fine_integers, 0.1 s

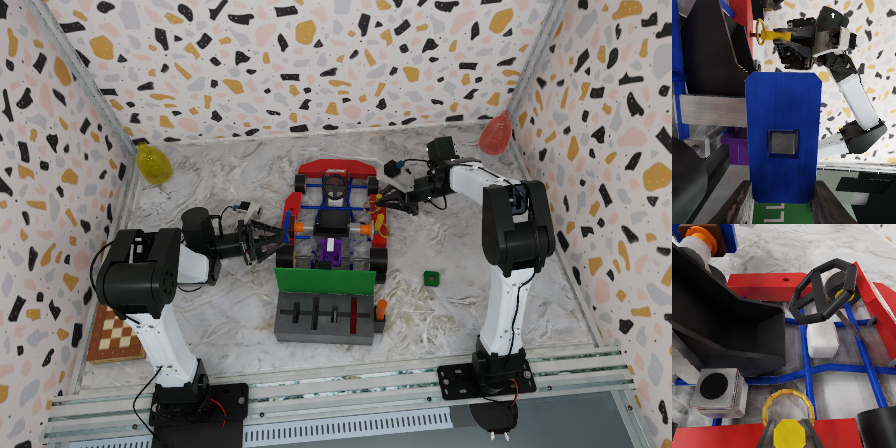R 424 -128 94, 13 87 -48, 99 -14 0, 14. L 324 118 114, 10 -99 -4, 5 -4 100, 36. Camera -157 17 910, 54 -3 -84, -8 -100 -2
42357,-12798,9375,-16916,-14721,-10127,1370,32446,11805,11407,16090,1160,468,3586

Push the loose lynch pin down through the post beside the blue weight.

42514,-12716,12243,-16710,-14537,-10291,0,32470,11831,11409,16088,1163,482,2476
